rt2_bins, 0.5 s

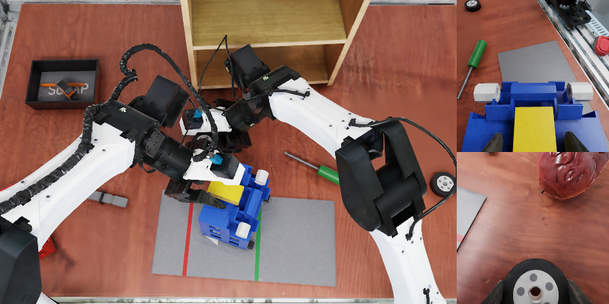R 374 65 40, -18 66 -73, 96 26 1, 51. L 238 26 146, -27 -74 -62, -94 34 0, 53. Camera 22 22 855, 37 0 -93, 0 -100 0

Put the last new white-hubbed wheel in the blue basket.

0 137 95 160 118 102 133 226 128 128 128 128 128 128 114
